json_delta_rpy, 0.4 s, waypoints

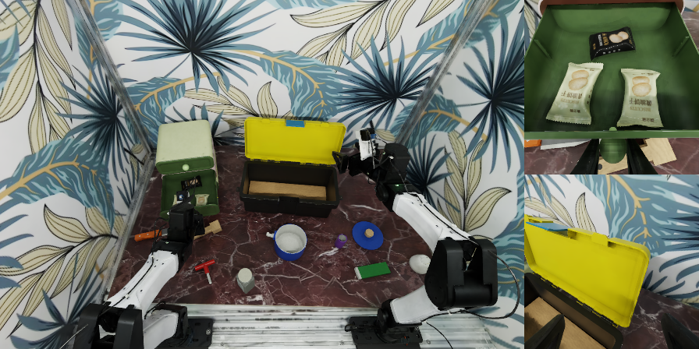R 486 -229 277, 88 41 -25, 42 -91 0, 89. L 328 301 116, 76 13 -63, 16 -99 -1, 23. Camera -102 68 904, 61 -2 -79, -1 -100 1

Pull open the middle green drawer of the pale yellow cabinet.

{"right": {"position": {"x": 0.0, "y": 0.1, "z": 0.1}, "rotation": {"roll": 0.0, "pitch": -0.1, "yaw": 0.0}}, "left": {"position": {"x": -1.3, "y": 0.1, "z": -0.3}, "rotation": {"roll": 0.0, "pitch": 0.7, "yaw": 0.0}, "grip": 0.52}}
